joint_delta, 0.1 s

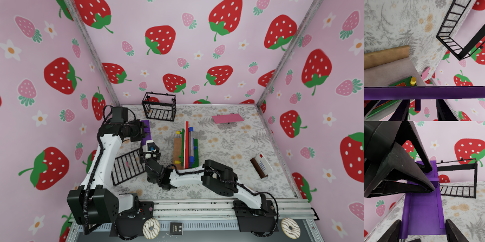R joints 77 136 94 47 60 9, 272 240 202, 95 30 3, 30 -93 -23, 54. L joints 2 74 71 -52 25 -98, 327 244 245, 53 -41 -74, 84 16 51, 33. Camera -117 65 878, 62 -1 -78, -1 -100 0

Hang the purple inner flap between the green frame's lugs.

R500500500500500500459 L493499482514490491499
